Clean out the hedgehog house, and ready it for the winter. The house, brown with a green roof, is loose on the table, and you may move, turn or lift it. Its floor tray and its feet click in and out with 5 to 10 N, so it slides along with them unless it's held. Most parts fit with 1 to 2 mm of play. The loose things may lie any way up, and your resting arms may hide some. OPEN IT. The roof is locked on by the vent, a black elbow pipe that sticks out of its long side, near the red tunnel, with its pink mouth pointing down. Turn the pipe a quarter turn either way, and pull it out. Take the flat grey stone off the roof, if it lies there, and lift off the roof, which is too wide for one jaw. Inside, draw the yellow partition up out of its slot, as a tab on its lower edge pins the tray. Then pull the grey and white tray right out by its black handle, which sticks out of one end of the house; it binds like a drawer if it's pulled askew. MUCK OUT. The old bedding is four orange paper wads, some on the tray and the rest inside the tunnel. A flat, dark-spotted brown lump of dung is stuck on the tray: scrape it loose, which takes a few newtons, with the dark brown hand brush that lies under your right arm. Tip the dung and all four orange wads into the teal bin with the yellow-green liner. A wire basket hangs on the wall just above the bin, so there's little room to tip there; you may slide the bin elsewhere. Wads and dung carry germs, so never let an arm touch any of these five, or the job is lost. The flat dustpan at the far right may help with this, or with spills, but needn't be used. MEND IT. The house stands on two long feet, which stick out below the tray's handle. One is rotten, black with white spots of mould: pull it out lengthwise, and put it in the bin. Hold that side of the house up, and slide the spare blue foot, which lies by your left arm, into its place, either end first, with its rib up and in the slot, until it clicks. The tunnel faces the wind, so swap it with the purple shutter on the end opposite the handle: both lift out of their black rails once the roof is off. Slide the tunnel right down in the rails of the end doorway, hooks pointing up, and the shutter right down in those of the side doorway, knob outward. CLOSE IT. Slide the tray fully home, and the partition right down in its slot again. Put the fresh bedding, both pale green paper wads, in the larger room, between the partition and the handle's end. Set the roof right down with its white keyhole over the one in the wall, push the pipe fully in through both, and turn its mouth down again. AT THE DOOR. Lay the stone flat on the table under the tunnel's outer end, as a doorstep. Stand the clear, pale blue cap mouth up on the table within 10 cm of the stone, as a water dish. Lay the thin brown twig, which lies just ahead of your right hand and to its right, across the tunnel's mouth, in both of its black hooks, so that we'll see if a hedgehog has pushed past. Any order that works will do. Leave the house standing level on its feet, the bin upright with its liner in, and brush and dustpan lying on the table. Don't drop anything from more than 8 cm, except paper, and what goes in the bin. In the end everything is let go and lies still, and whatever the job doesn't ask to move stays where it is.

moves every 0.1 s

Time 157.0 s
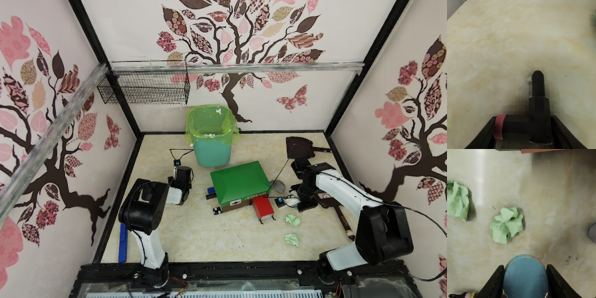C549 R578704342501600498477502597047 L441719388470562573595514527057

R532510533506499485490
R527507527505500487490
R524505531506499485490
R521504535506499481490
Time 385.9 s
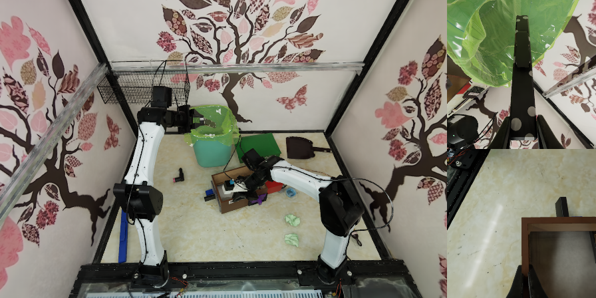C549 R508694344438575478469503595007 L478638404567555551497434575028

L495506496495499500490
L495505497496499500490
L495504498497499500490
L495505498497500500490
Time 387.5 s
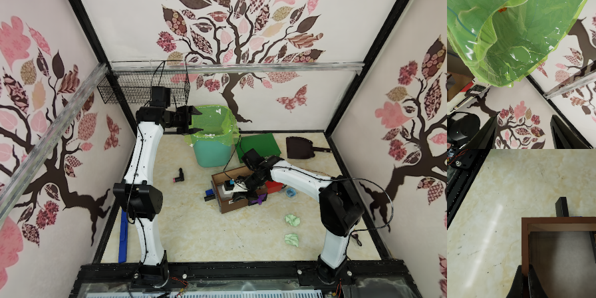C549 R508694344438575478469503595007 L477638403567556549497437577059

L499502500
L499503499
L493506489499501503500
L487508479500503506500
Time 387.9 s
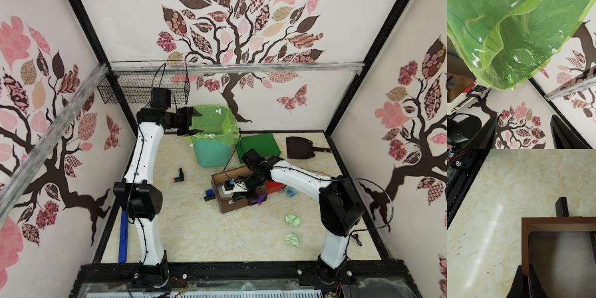C549 R508694344438575478469503595007 L476642403566558547497438579059

L480509469501505510500
L476505461504506512500
L476506458504508513500
L476511457504508513500
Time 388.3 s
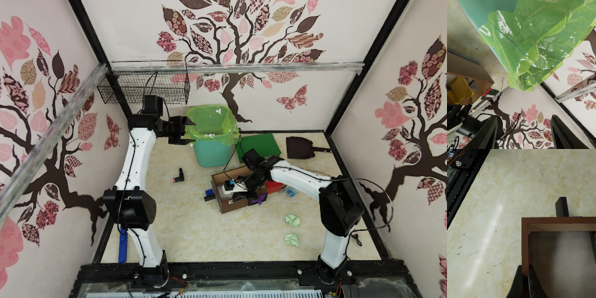C549 R508694344438575478469503595007 L469645393563563545507437578059

L476515460503509514500
L475520460503509515500
L482513471502507512500
L481514470502507513500
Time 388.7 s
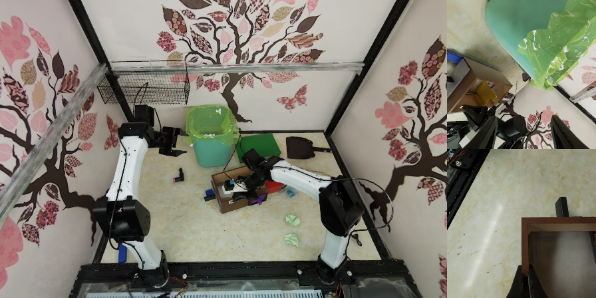C549 R508694344438575478469503595007 L462650384560568543518436575059

L480515468503508514500
L475521461502508516500
L480515469501507513500
L480514470502507513500
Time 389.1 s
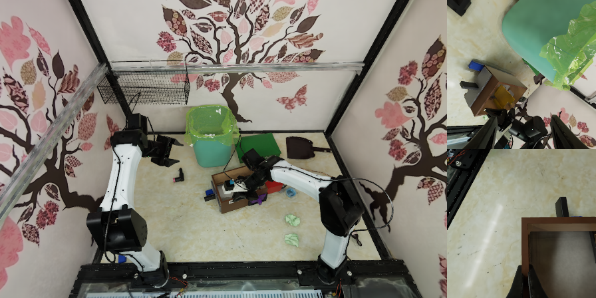C549 R508694344438575478469503595007 L456654375555572542530436571059

L479517469502508514500
L474523462500508515500
L481515470500507513500
L481515469500508513500
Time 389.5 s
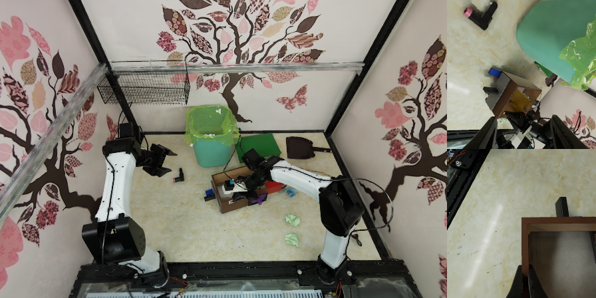C549 R508694344438575478469503595007 L449659368550576541540438567059

L481518466500508514500
L475523459499508515500
L482516468499507513500
L482516468499508513500
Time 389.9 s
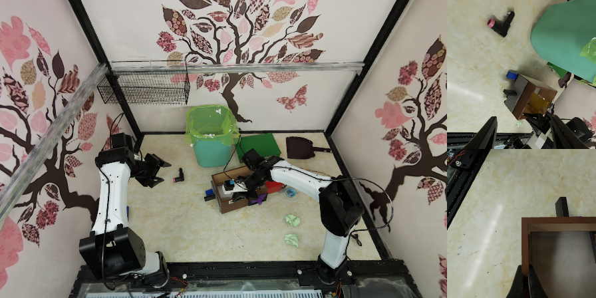C549 R508694344438575478469503595007 L443664359544580540550441563059

L481519466498508514500
L476524459497508515500
L482517467497507512500
L482516468497508512500
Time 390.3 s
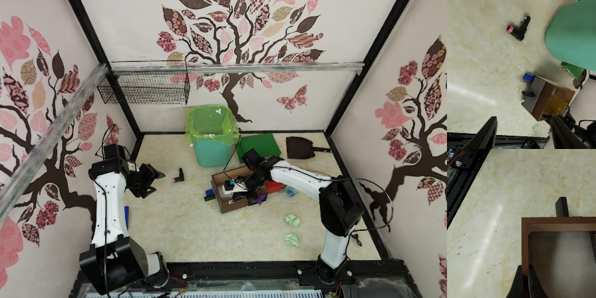C549 R508694344438575478469503595007 L436668351537584539559446560059

L481519466497509513500
L477524459496509514500
L484518466496508511500
L484517467497509512500
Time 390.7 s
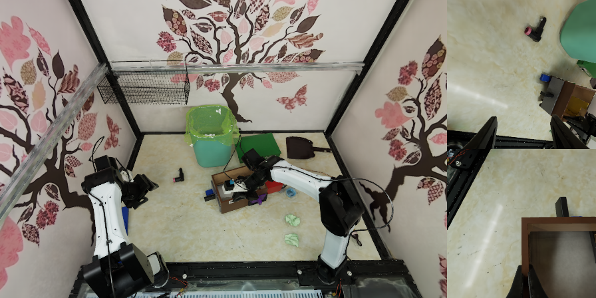C549 R508694344438575478469503595007 L430673343530587539567452556059

L482519466497510513500
L477524460497510514500
L483517469497509511500
L483517470497511512500
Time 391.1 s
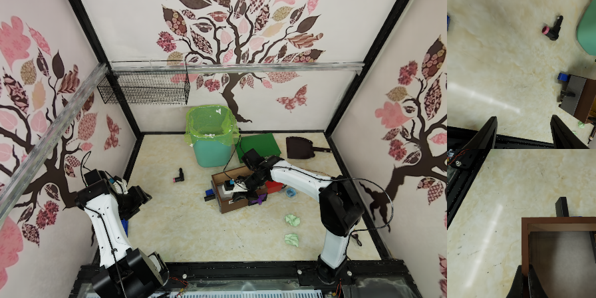C549 R508694344438575478469503595007 L423679334523589539575459552059

L481518469498512513500
L476523462498512514500
L483516471498511511500
L483516473498513512500
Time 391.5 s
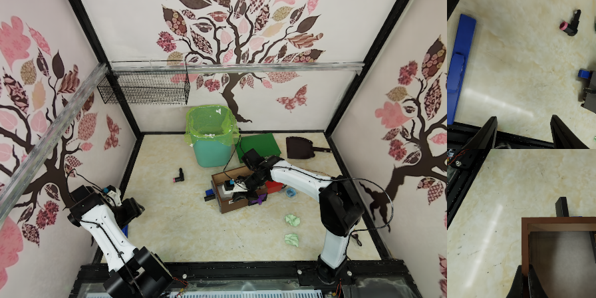C549 R508694344438575478469503595007 L416684326515591539582466547059

L481517472499514513500
L477521466499513514500
L477521465499515516500
L478521466499517517500
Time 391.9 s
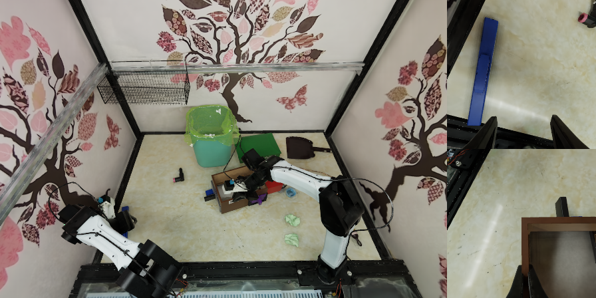C549 R508694344438575478469503595007 L408689317506591541588476540059

L481520468499517517500
L484520472498516515500
L488518477498515513500
L491515482498513511500
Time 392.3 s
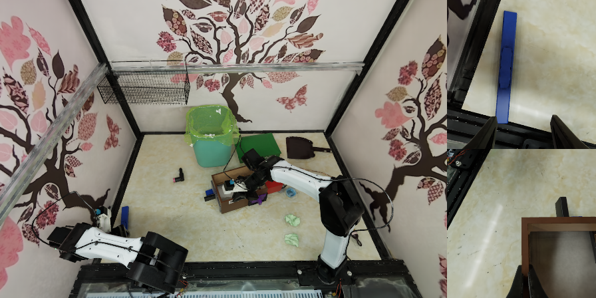C549 R508694344438575478469503595007 L401695308496591541594490532059

L494513485498511509500
L496510489499510507500
L499507493499508504500
L501507496499506502500
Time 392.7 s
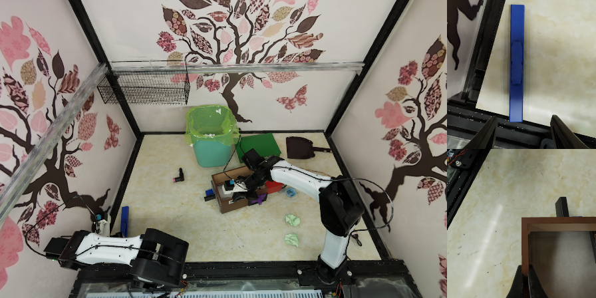C549 R508694344438575478469503595007 L398698305490591541597499525059

L504509498500505500500
L505511497500504499500
L504511497500503499500
L503510498500503499500
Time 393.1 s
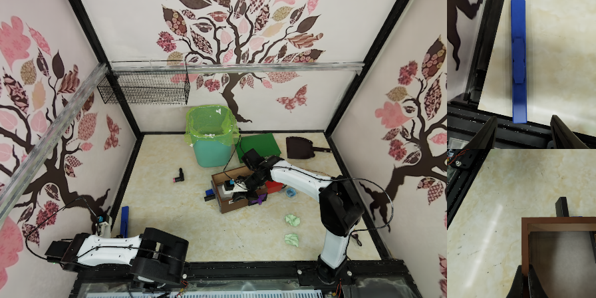C549 R508694344438575478469503595007 L397701304489591541597502523059

L504508499
L505506500
L506504501500502497500
L507503501500501497500
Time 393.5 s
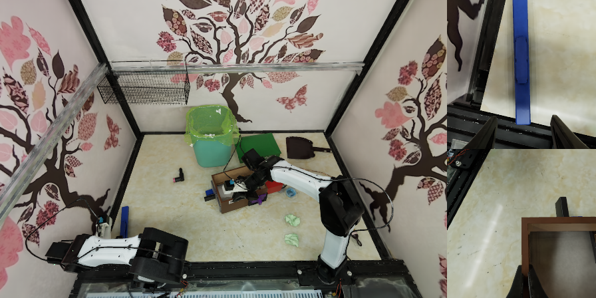C549 R508694344438575478469503595007 L396701303487590541597504522059

L508504501500501496500
L509504501500501496500
L508503501500501496500
L507502501500501497500
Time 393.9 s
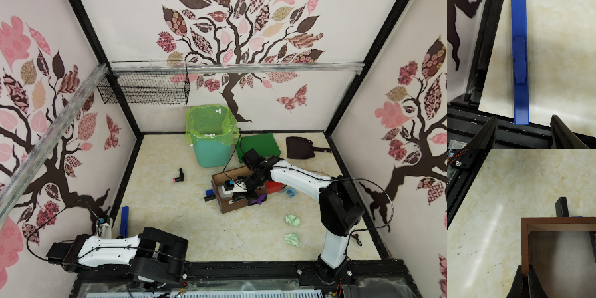C549 R508694344438575478469503595007 L397702303489591541598503522059

L506501500
L504501500
L502500500
hold
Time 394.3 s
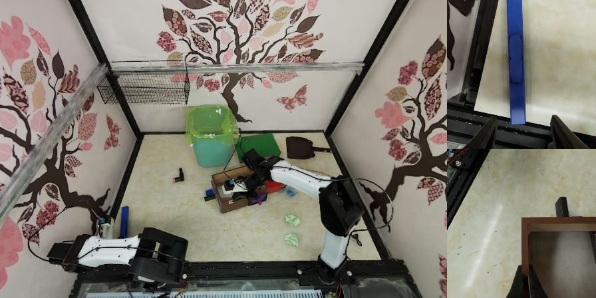C549 R508694344438575478469503595007 L398702303490591541598501521059

hold
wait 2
L497508503501499500500
L494516505
L491526508500497500500
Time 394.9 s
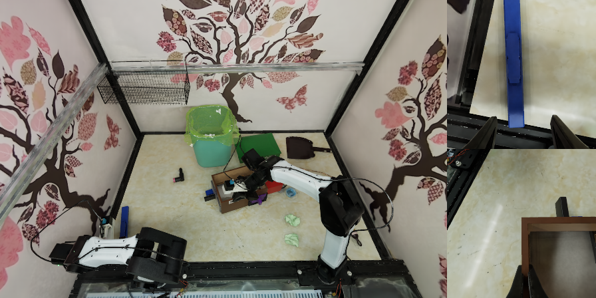C549 R508694344438575478469503595007 L399706304493591541598499521059

L487528510500496501500
L484524510500495503500
L482520507500495505500
L483516505500495505500
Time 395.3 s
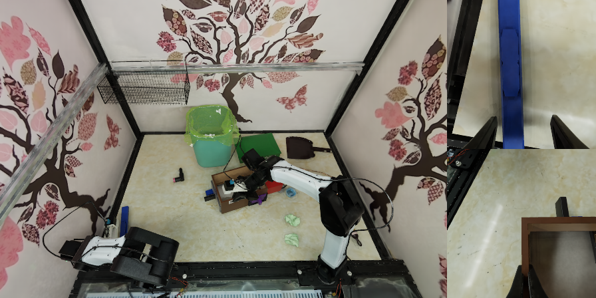C549 R508694344438575478469503595007 L398714307494591541598497522059

L485514504500496505500
L487511503499496504500
L489508502499497504500
L490507501499497503500
